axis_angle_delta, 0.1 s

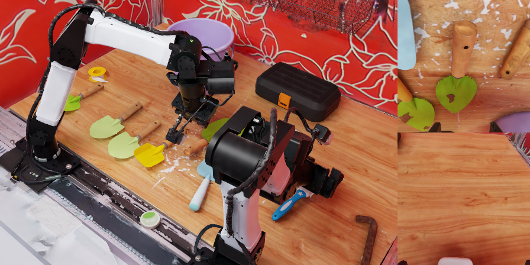R 351 -318 69, 88 -19 -44, -15 -98 13, 92. L 266 0 109, 33 12 -94, -13 99 8, 40. Camera -440 -563 856, 59 47 -66, 63 -78 1

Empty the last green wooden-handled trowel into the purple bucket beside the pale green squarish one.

right rotation: 0.76 -0.29 -0.58 0.1
left position: 0.0 0.0 -3.5; rotation: -0.53 -0.32 0.79 0.3
